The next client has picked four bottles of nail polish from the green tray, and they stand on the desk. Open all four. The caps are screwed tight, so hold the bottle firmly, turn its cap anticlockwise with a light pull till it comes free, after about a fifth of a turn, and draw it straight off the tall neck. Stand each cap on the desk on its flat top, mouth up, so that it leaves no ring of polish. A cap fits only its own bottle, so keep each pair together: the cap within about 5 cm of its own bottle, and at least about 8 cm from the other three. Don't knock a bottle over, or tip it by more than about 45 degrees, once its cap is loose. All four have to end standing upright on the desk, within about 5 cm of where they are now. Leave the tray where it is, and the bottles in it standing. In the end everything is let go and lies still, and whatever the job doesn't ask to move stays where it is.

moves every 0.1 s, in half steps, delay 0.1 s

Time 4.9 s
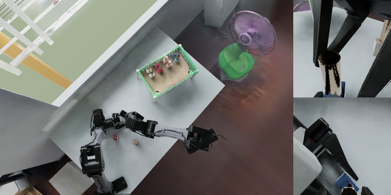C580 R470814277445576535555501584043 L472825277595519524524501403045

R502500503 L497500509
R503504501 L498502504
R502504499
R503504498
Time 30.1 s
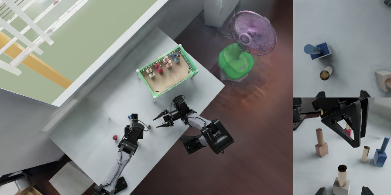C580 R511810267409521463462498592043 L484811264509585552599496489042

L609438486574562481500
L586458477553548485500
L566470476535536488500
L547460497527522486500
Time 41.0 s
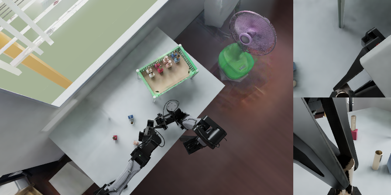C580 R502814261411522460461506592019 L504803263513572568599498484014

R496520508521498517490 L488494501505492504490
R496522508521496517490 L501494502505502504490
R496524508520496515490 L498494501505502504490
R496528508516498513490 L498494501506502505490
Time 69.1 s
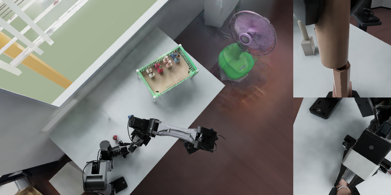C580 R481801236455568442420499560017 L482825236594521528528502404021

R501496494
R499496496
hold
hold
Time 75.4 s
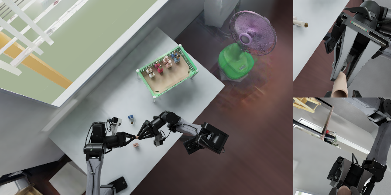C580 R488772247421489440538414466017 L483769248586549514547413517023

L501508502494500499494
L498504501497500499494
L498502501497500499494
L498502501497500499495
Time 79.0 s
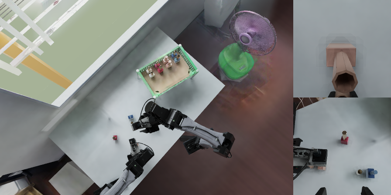C580 R489773261432569474467503594043 L485822225498597526596494528017

R494452499507498517500 L488500508502504513490
R494456499507498514500 L488500508502504513490
R494466499506498513500 L487500506502504513490
R496482501503498508500 L487500506503504512490
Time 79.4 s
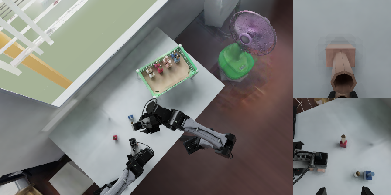C580 R489769261429566475467500594043 L485822226498597526596494528017

R494496502 L486500505503502512490
R494498502 L485500503502502511490
R494500502 L487500502501500509490
R494500502 L487500499500500507490
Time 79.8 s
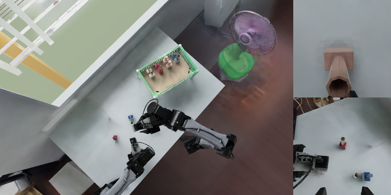C580 R489767261428565476467499594043 L485822227496596527596496526017

R496500501 L491500497
L493500497
L496500498
hold
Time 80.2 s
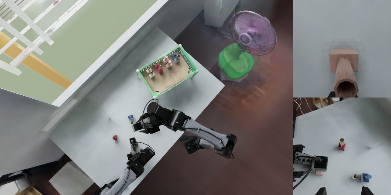C580 R488767261428565476467498594043 L484822227494596528596499527017

R500504500
R500504500
R498504501
R499504503
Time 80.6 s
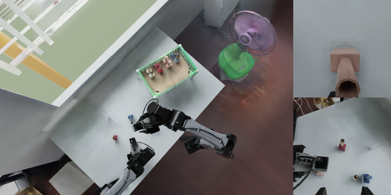C580 R488767261427564475467498594043 L483822227493596527596499526017

R499504503 L502500499499500498531
R499504503 L502500499499500498531
R498504501 L503500501499500498521
R500504500 L504498502
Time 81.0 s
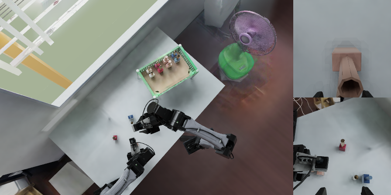C580 R488767260427564475467498594043 L483822226493596527596500526047

R500504500 L506498501
L506498501
L508486497504504492500
L510476493509506489500
L523458491513514477500
L534446489516522467500
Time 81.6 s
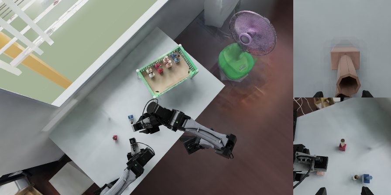C580 R488767260428564475466499594043 L484821226495596528597497525047

L519454492516530460500
L499464498517534457500
L477472509522536454500
L464472522530536452500
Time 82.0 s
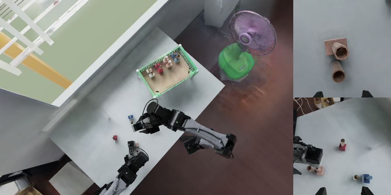C580 R488767260428564475466498594043 L481814224517593533597478512047

L466472528538538457500
L469472533546538464500
L469472540550536470500
L465472544552534477500
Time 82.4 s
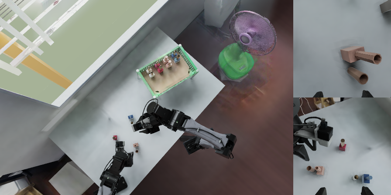C580 R488767260428564475466498594043 L470814226535584542592461501047

R487496509502504503500 L460466552556530483500
R474492515503508508500 L458460558561528487500
R443506522505512511500 L454450571578534493500
R417520528506516513500 L451442580589538499500
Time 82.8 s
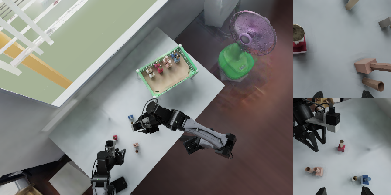C580 R486767262426563476467497594043 L459812232542572555589456489047

R389552518506516513500 L451442577604548511500
R375578508506518513500 L455438572616554520500
R378602482502512511500 L465442551620556529500
R387608463500506510500 L472440534621556536500
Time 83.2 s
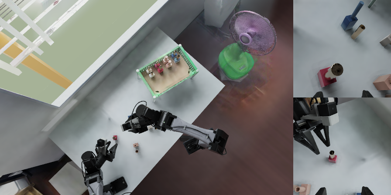C580 R471777261424562479469494595043 L449812241548553570587465467047

R411614455497502507500 L483442514613550537500
R428620455498498504500 L487452499601544537500
R456602467499500498500 L495466489571530526500
R475582478498502494500 L498482487546518514500
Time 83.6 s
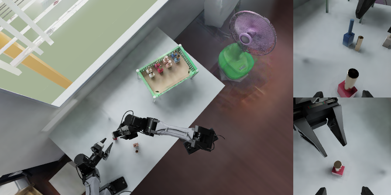C580 R459799252427563474464497593043 L443812243556529578582492444047

R487540492501506497500 L504482488531512510500
R492514498500508500500 L506482491522510507500
R494508502500508500500 L507478493519508506500
R498510501500508500500 L507482493515508504500
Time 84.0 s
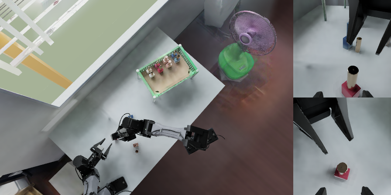C580 R457806250428564473463498593043 L442811242558523578580500440047

R498510501499506498500 L505482494515506504500
R500512500499506498500 L505482494514506503500
R500508500 L505486494512504504500
R500508500 L505490497508504502500
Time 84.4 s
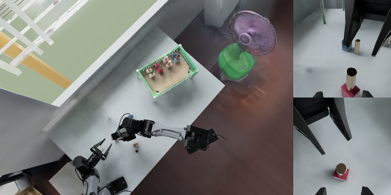C580 R457806250428564474465498593043 L443810242559521578579503439047

R501506502 L503492498
L500494500
hold
hold
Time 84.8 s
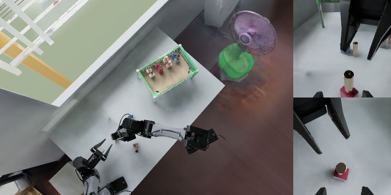C580 R457807250428564475466498594043 L443809242560519577578506438047

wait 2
R489508495502498499500
R480516489501496497500
R471522486501494497500
R461514483500494500500
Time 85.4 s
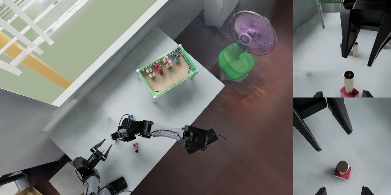C580 R457811249430566474465500594043 L443809242560519578578506438047

R457500486502494503500
R456494489501496504500
R464490493501496504500
R472490498
